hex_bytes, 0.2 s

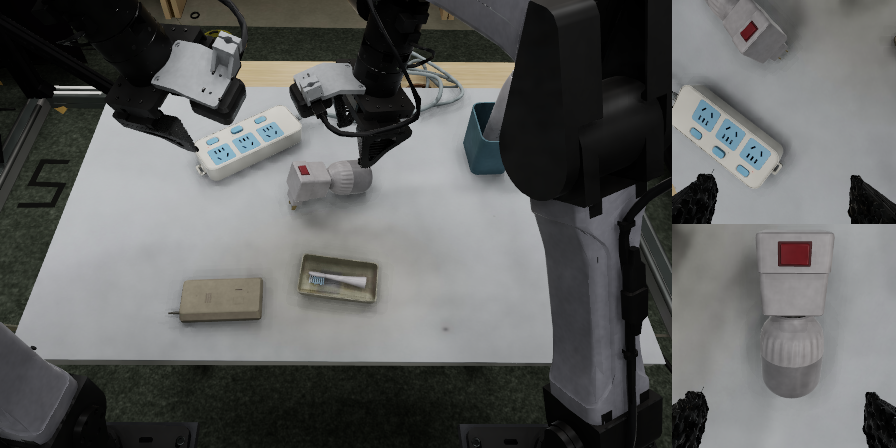R 30 458 443, -21 97 -10, -35 2 94, 77. L -149 377 395, 30 94 13, -37 24 -90, 66. Camera 567, 1 83 56, 100 -1 0

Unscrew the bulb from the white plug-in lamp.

8008008007FD7F98082C98008008008008008004B4
